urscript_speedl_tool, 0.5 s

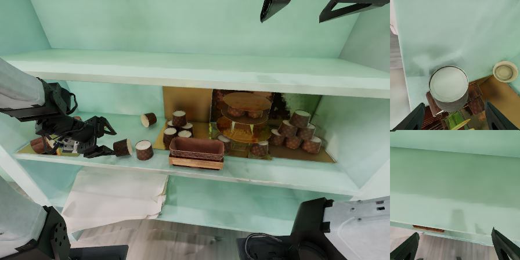R 154 -15 298, -3 55 83, 100 -2 4, 92. L -271 337 413, 39 77 51, -25 -44 86, 70. Camera 402, 1 56 83, 100 -2 0

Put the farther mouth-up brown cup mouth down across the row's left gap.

speedl(in_tool([0.000, 0.000, 0.000, 0.00, 0.00, 0.00]), a=5) # right
rq_move(0) # right
speedl(in_tool([-0.004, -0.007, 0.029, 0.07, 0.14, -0.04]), a=5) # left
rq_move(61) # left
